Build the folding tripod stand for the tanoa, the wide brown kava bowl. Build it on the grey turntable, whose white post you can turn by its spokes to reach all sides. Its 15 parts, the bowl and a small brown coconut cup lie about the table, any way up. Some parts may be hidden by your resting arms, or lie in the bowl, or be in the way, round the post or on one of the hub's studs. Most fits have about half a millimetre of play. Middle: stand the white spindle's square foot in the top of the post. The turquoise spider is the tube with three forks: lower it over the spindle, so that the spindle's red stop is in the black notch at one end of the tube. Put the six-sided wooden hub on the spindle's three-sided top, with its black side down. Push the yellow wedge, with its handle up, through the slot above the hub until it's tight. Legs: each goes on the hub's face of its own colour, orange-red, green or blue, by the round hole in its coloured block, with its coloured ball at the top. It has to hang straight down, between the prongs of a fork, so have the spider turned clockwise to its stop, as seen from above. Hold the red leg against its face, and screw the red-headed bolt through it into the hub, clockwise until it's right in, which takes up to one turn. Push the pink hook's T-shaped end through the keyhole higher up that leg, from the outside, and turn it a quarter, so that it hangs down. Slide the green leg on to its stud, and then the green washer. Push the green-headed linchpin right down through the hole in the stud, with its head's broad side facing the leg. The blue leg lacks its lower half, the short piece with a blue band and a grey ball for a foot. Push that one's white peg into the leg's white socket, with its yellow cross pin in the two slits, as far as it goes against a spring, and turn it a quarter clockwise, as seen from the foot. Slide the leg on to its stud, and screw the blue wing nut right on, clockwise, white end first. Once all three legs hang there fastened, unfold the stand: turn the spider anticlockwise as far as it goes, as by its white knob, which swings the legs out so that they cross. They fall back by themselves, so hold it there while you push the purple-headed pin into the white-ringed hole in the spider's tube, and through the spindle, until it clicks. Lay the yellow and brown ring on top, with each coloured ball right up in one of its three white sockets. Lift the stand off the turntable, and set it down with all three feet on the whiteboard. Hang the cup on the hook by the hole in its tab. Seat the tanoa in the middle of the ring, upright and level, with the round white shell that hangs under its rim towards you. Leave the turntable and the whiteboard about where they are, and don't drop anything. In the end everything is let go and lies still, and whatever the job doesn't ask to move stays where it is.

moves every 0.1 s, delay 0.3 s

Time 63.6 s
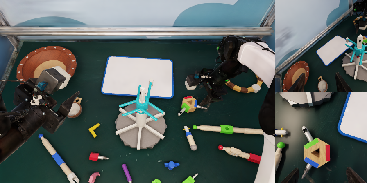C557 R558661350456589491474497597077 L461596317541530586577539449055

R494495490496500504500
R494493490496500504500
R494492490496500504500
R494492490496500504500
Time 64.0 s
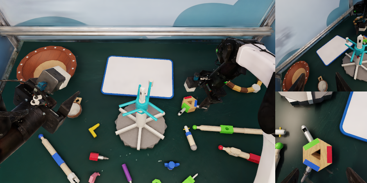C557 R558664350456589489474498597077 L461596317541530586577539449055

R495493490496500503500
R497494491497500502500
R498495493
R499496496
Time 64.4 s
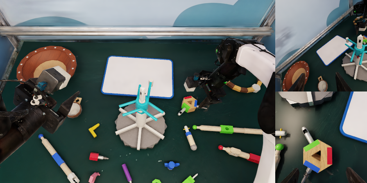C557 R557663349454588489474499597077 L461596317541530586577539449055

R500496498
R500496500
R500496500
R500496501
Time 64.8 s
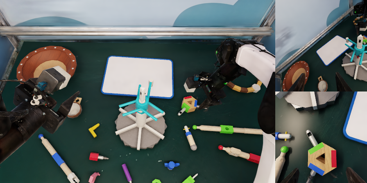C557 R557663347453587486474502597077 L461596317541530586577539449055

R500496501
R500496502
R500498501
hold
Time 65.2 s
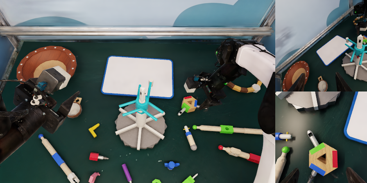C557 R557663347452587486474502597077 L461596317541530586577539449055

hold
hold
hold
R496509503502500500500
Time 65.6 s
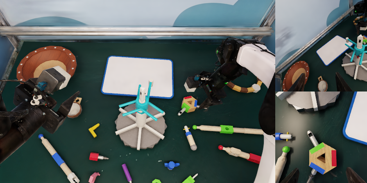C557 R557662347452587486474501597077 L461596317541530586577539449055

R492515506504501500500
R492514506504501500500
R491514506504501500500
R492512505503501500500
R493511503
R494510503
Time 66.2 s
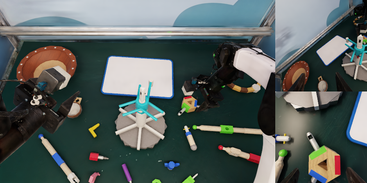C557 R555666346453587486474501596077 L461596317541530586577539449055

R494509503
R495508503501501500500
R495507503
R495507503
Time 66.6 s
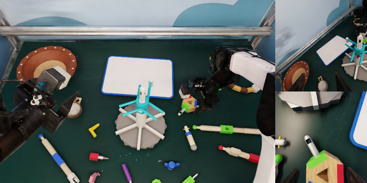C557 R553669345453587487473500596077 L461596317541530586577539449055

R495509502
R496508501500501500500
R497505503
R498504504
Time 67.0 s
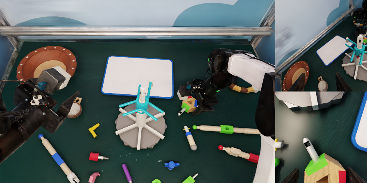C557 R552671345453587487473500596077 L461596317541530586577539449055

R498504503
R498504503
R498503503
R499503502
R499503501
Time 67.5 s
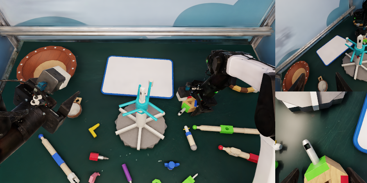C557 R551672345453587487473500596077 L461596317541530586577539449055

R500503501
R500503500
R500503500
R500503500
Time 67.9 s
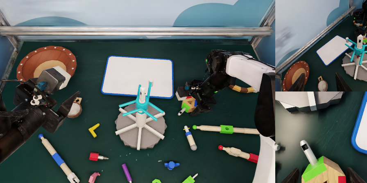C557 R551672345453587488474499597077 L461596317541530586577539449055

R500503500
R500503500
R500503500
R500502500
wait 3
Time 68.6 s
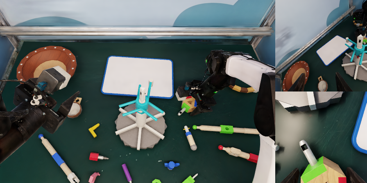C557 R551673345453587488474500597077 L461596317541530586577539449055

hold
R500499501500500501460
R500499501500500501460
R500499500500500501460
R500499499500500500460
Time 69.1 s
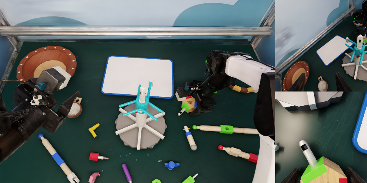C557 R551673345453587487474500597068 L461596317541530586577539449055

R500499499500500500460
R500499499500500500460
hold
hold
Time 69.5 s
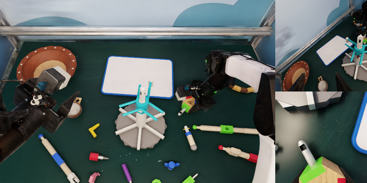C557 R551673346453587488474500597052 L461596317541530586577539449055

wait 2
R501487496497501500490
R502475492495502499490
R501458494497506497490
R501446498501511495490
R497432492504514494490
R493423487506516493490
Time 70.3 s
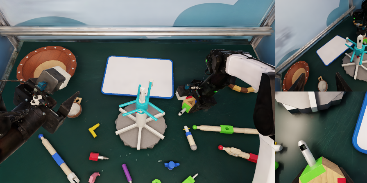C557 R551671345453587485475503597052 L461596317541530586577539449055

R487423480506516494490
R484428474504517495490
R481436472501517496490
R480441471500518497490
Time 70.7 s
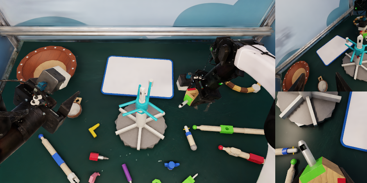C557 R549652343454589495486499599052 L461596317541530586577539449055

R476443473500517499490
R473442474501517500490
R468442475502515500490
R464445476501514501490
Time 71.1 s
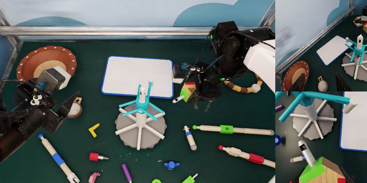C557 R540632334455589502499497600052 L461596317541530586577539449055

R460451477500512501490
R458456479499511500490
R459467487500507500490
R463480496500505499490
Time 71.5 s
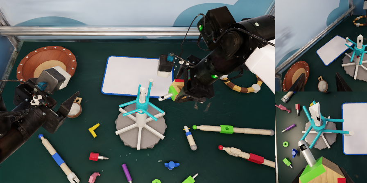C557 R527616325453588505508499600052 L461596317541530586577539449055

R471494503499504497490
R484499506500504497490
R488500511502503498490
R490499514503502499490
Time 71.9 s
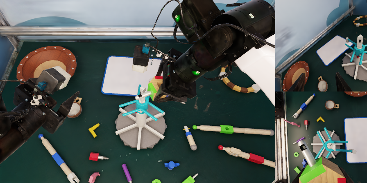C557 R512605318451587504509500600052 L461596317541530586577539449055

R487498517505501500490
R486500516505501500490
R488500514504501499490
R492499514505501500490
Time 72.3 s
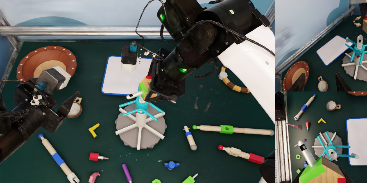C557 R508606319452588502510503599052 L461596317541530586577539449055

R495500515505501500490
R499503514505502499490
R498504516505502500490
R499504517505502500490
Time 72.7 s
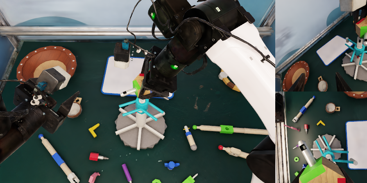C557 R504607322452588501509503600052 L461596317541530586577539449055

R498503516505502500490
R498502515505501500490
R498501514505501500490
R498500514506501500490
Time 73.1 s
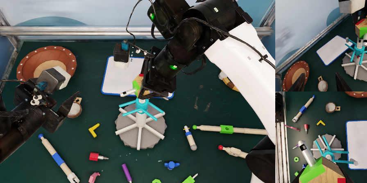C557 R504607322453588501509504600052 L461596317541530586577539449055

R499498513506501501490
R499497512506501501490
R500497509505501500490
R500498506503501500490
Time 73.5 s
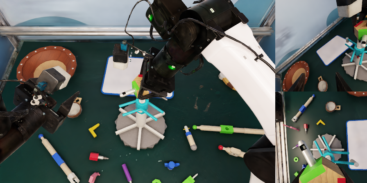C557 R504609323453588501509504600052 L461596317541530586577539449055

R500499503
hold
hold
hold
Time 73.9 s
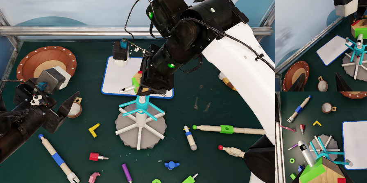C557 R504608325453588505510500600052 L461596317541530586577539449055

hold
R500502500
R500505500499501501490
R500508500
R500506499
R500498497
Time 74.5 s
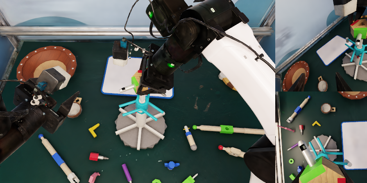C557 R503608326453588506510499600052 L461596317541530586577539449055

R500493497
R501493496
R501493496
R501493496
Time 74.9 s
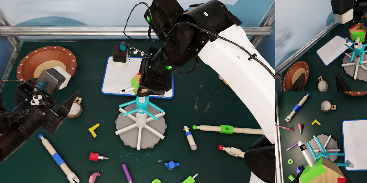C557 R503612327454589504510501599052 L461596317541530586577539449055

R501493496
R501494496
R500496497
R500499498
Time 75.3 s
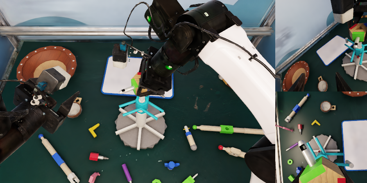C557 R503611327453588505510500599052 L461596317541530586577539449055

R499501499
R499502499
hold
hold
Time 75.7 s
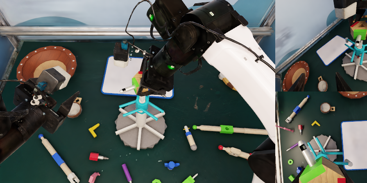C557 R504610326452588506511499599052 L461596317541530586577539449055

hold
hold
R499503501
R498505502501500501490
R499507502
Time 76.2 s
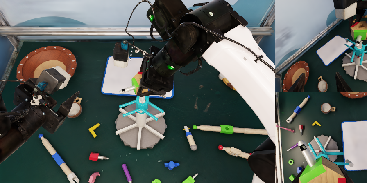C557 R504610326452588505511500599052 L461596317541530586577539449055

R499507501
R499503501502500501490
R499501500
hold
R500498500
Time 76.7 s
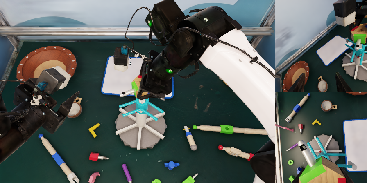C557 R504614326453588504511501599052 L461596317541530586577539449055

R499496500
R500496500
R500496500
R500496500
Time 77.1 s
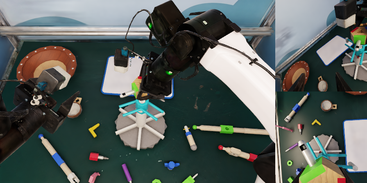C557 R503615326452588504511501599052 L461596317541530586577539449055

R500497500
R500498500
hold
hold
hold
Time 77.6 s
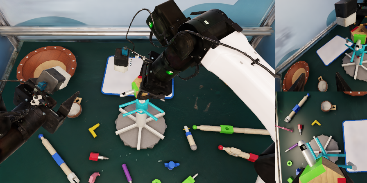C557 R503614326452587505511500599052 L461596317541530586577539449055

hold
R498505502
R497509504502500501490
R497513504
R498515504
R498512504502500501490
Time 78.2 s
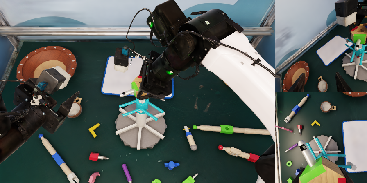C557 R503615326452587506511500599052 L461596317541530586577539449055

R498512503
R499511503
R499510502501500500490
R499508503
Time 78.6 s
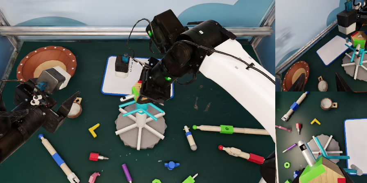C557 R503620326452588505511500599052 L461596317541530586577539449055

R499507502
R500508501
R501508500
R501506500501500500490
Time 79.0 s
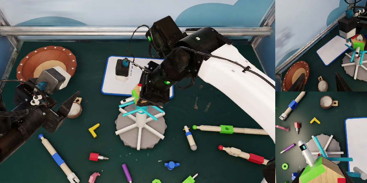C557 R503624326452588505511500599052 L461596317541530586577539449055

R501504501
R500503501
R500503501
R500503500
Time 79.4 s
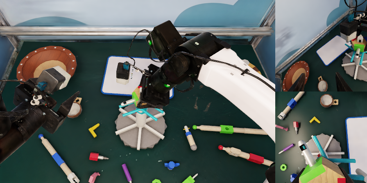C557 R504626326451587506511499599052 L461596317541530586577539449055

R501503501
R501503501
R501503500
R500503500
R500503500
R501503501
R501503501
R501503501
R500503500
R501503499499500498514
R502504498498500498513
R506499497498500498512
R510495495497500497500
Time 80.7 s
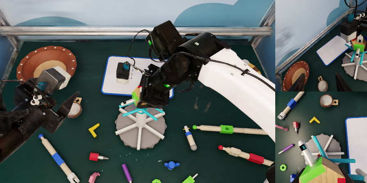C557 R504626326451587506511499599052 L461596317541530586577539449055

R515486493497500497500
R518476494498499498500
R522474494499500497500
R524475491499501495500
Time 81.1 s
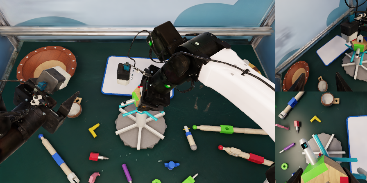C557 R504626325453588504511501599064 L461596317541530586577539449055

R529478480501502490500
R534477472504504485500
R530480475505504487500
R525485470508505485500
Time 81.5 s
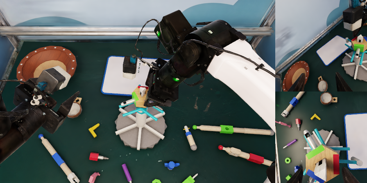C557 R509620325455589505512501599064 L461596317541530586577539449055

R521495467511506481500
R510511466513507479500
R502520472515507480500
R493527485516507483500
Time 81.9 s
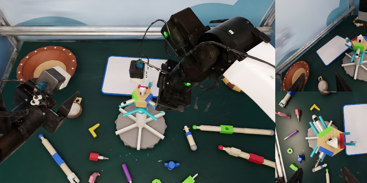C557 R516614318466593512514492599064 L461596317541530586577539449055

R486529497517507487500
R487518505515507493500
R484519508515506495460
R480524509514505495460
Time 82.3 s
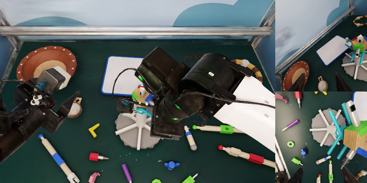C557 R515622305485596522510479597064 L461596317541530586577539449055

R480527507511503494460
R478531507511502494475
R477530510511502496486
R479527509511502497500
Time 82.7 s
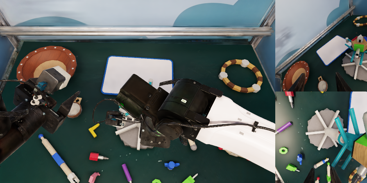C557 R510629304492594533510467594019 L461596317541530586577539449055

R478531508509501496500
R479532508509501496500
R481531507508501496500
R487530506506501497500
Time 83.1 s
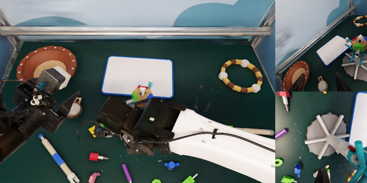C557 R503640305497592540507460592000 L461596317541530586577539449055

R491525505505501498500
R494521504504501498500
R495518503504501498500
R496512502503501498500
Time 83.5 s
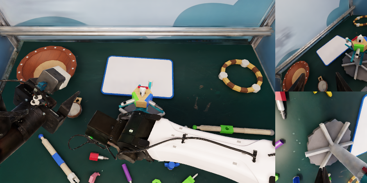C557 R498650306500590544505457590000 L461596317541530586577539449055

R500511502503501498500
R501510501502501498500
R503512501502501497500
R504513500502501497500
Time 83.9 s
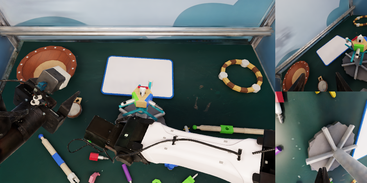C557 R496654306500590545504455589000 L461596317541530586577539449055

R504514500502501497500
R504513500502501497500
R502510501502501497500
R501507501502501497500
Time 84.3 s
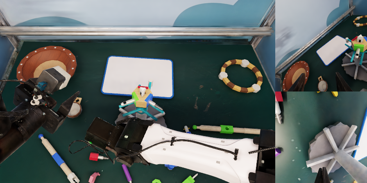C557 R497657306500589545504455589000 L461596317541530586577539449055

R501505501502501497500
R502504501502501498500
R501502501
R501502501
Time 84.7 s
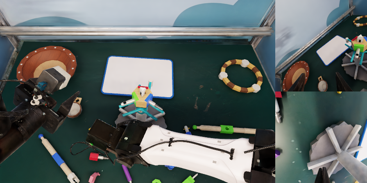C557 R497659306501590544504456590000 L461596317541530586577539449055

R502503501
R502503500
R501501500
hold
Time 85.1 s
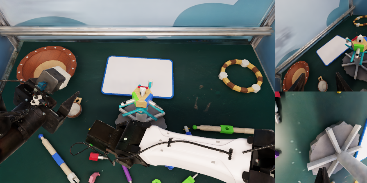C557 R497659306502589545504455589000 L461596317541530586577539449055

R499506502
R498511504500500501500
R498515505
R500517504
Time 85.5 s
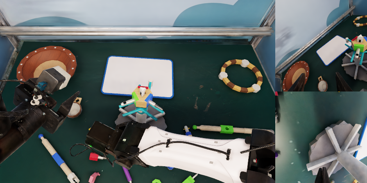C557 R497659306503589546504454589000 L461596317541530586577539449055

R500515505
R499512505
R499510505
R499506505
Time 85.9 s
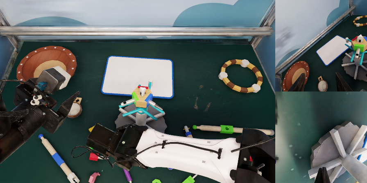C557 R497664306503589546504454589000 L461596317541530586577539449055

R500506504500499500500
R501506504
R502508504
R503509504499500499500
